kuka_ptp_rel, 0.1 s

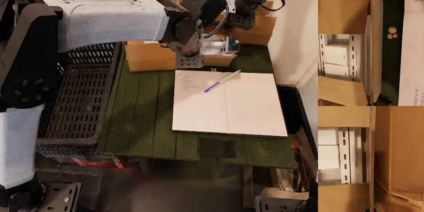R joints 15 126 113 -54 -7 -75, 498 -154 103, 33 22 -92, 94 -2 33, 1. L joints -47 122 98 -33 -14 51, 393 -57 89, 53 -21 -82, -84 1 -54, 2. Camera -65 -11 550, 52 7 -85, 8 -100 -4

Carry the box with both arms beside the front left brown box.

R: PTP_REL {A1 -0.03, A2 -0.03, A3 0.02, A4 -0.12, A5 0.02, A6 -0.05}
R: GRIP(0.0)
L: PTP_REL {A1 -0.04, A2 -0.06, A3 -0.23, A4 0.27, A5 -0.02, A6 0.07}
L: GRIP(0.0)
